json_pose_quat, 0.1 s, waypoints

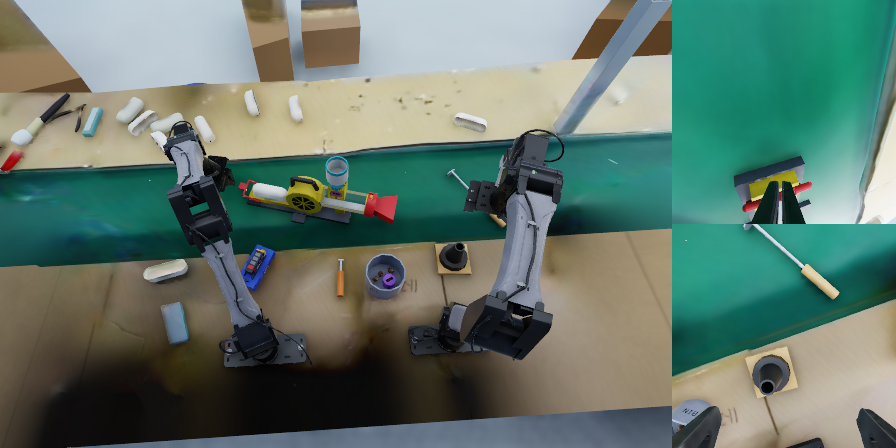R 236 -321 233, 34 -13 -93, -35 -94 1, 92. L 491 343 39, 23 -32 -92, 91 -27 32, 3. Camera -193 49 982, 48 -1 -88, -6 -100 -2
{"right": {"position": [0.236, -0.321, 0.233], "rotation": [0.036, 0.967, -0.172, 0.184], "gripper": 0.092}, "left": {"position": [0.491, 0.343, 0.039], "rotation": [0.201, 0.796, 0.571, 0.002], "gripper": 0.003}}

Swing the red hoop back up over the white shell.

{"right": {"position": [0.235, -0.320, 0.233], "rotation": [0.033, 0.967, -0.172, 0.184]}, "left": {"position": [0.497, 0.334, 0.046], "rotation": [0.224, 0.798, 0.559, 0.005]}}
